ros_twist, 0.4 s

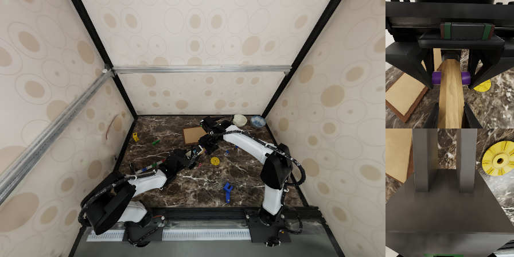R 325 -6 140, 10 30 -95, -78 -58 -26, 51. L 297 31 138, 63 -68 -37, -78 -59 -24, 28. Camera -55 64 799, 63 -1 -77, -1 -100 0

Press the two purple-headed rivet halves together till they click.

right_twist: {linear: {x: 0.000, y: 0.000, z: 0.000}, angular: {x: 0.00, y: 0.00, z: 0.00}}
right_gripper: {position: 0.064}
left_twist: {linear: {x: 0.000, y: 0.000, z: 0.000}, angular: {x: 0.00, y: 0.00, z: 0.00}}
left_gripper: {position: 0.000}
